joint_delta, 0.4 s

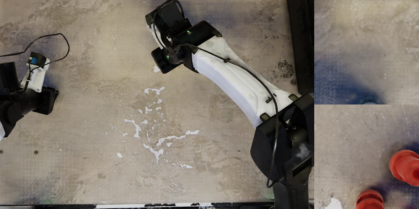R joints 32 132 109 -49 0 0, 442 -28 44, 25 16 -96, 52 -85 0, 16. L joints 5 95 46 -15 9 19, 355 311 23, 45 -13 -88, -27 -96 0, 43. Camera 155 11 752, 21 -1 -98, -2 -100 1

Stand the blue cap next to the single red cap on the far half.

R501494448579502501485 L497503500500500497501
